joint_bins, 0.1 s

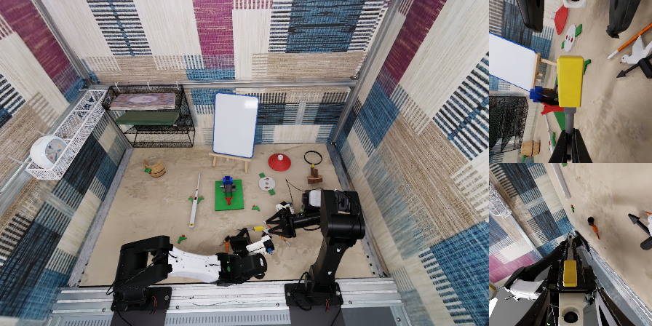R joints -5 109 52 -77 -74 -21, 216 -164 103, -11 98 -19, -39 -22 -89, 42. L joints -82 110 56 4 -64 26, 205 -66 84, 92 -16 -36, -39 -23 -89, 6. Camera -107 -65 902, 62 -1 -78, -2 -100 -1

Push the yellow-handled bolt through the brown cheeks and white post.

131 125 126 137 127 137 116 128 128 128 128 128 128 0
